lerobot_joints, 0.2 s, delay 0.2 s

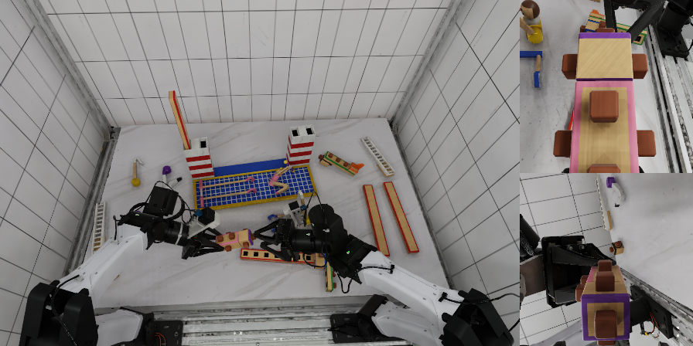R joints 40 62 31 7 -36 83, 194 -19 179, 19 92 -35, -21 -31 -93, 54. L joints -16 75 45 -40 60 54, 199 94 149, -8 -88 -47, -98 -2 20, 31. Camera -99 -2 933, 55 -2 -83, -4 -100 0
{"right_j1.pos": 39.6, "right_j2.pos": 62.3, "right_j3.pos": 31.0, "right_j4.pos": 6.5, "right_j5.pos": -35.8, "right_j6.pos": 83.0, "right_grip.pos": 57, "left_j1.pos": -15.8, "left_j2.pos": 74.8, "left_j3.pos": 45.4, "left_j4.pos": -39.9, "left_j5.pos": 59.7, "left_j6.pos": 53.6, "left_grip.pos": 33}

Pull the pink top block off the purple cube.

{"right_j1.pos": 40.5, "right_j2.pos": 65.7, "right_j3.pos": 30.0, "right_j4.pos": 13.7, "right_j5.pos": -36.0, "right_j6.pos": 84.6, "right_grip.pos": 56, "left_j1.pos": -15.8, "left_j2.pos": 74.8, "left_j3.pos": 45.4, "left_j4.pos": -39.9, "left_j5.pos": 59.7, "left_j6.pos": 53.6, "left_grip.pos": 0}
